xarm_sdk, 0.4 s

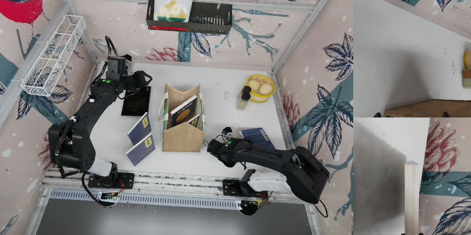R 187 -316 96, 61 -67 -43, 16 -42 89, 8. L 412 180 233, 65 -48 -59, -6 -80 60, 50. Camera -147 23 889, 49 0 -87, 5 -100 3
right.set_servo_cartesian([187.4, -316.3, 95.8, 115.7, -8.5, 38.1])
right.set_gripper_position(72)
left.set_servo_cartesian([412.5, 180.1, 232.8, 134.6, -33.1, 24.9])
left.set_gripper_position(459)

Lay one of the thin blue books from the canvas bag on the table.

right.set_servo_cartesian([183.2, -327.6, 97.2, 112.4, -4.7, 38.4])
right.set_gripper_position(0)
left.set_servo_cartesian([412.3, 180.2, 232.6, 134.6, -33.1, 24.9])
left.set_gripper_position(462)
